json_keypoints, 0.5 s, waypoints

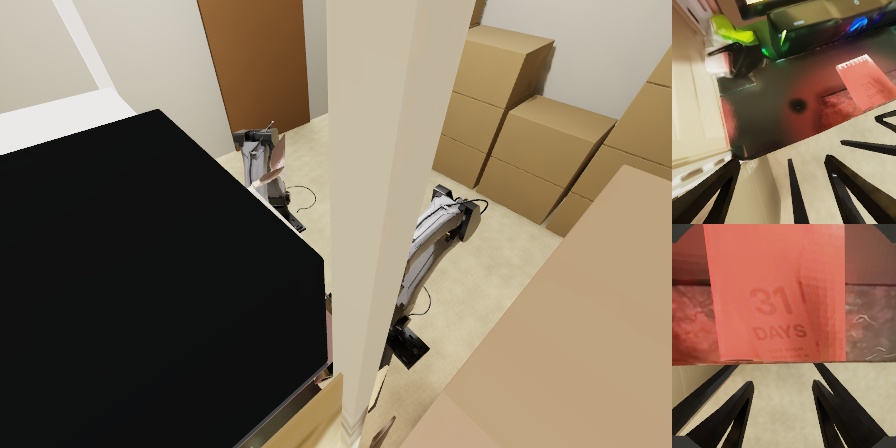R 233 -14 377, 25 -1 -97, 6 -100 2, 65. L 240 261 506, 58 -18 -80, -29 -96 0, 90. Camera 362 493 1162, -44 -55 -71, -78 63 0
{"right": {"points": [202.9, -13.2, 493.0, 230.8, 28.4, 376.0, 236.1, -56.1, 377.9]}, "left": {"points": [171.3, 282.6, 601.3, 224.4, 208.8, 505.6, 256.4, 313.8, 505.5]}}

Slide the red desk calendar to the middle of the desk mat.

{"right": {"points": [208.6, -8.8, 491.8, 239.9, 35.1, 376.5, 244.3, -50.0, 376.7]}, "left": {"points": [171.3, 282.7, 601.0, 224.5, 209.1, 505.4, 256.3, 313.7, 505.1]}}
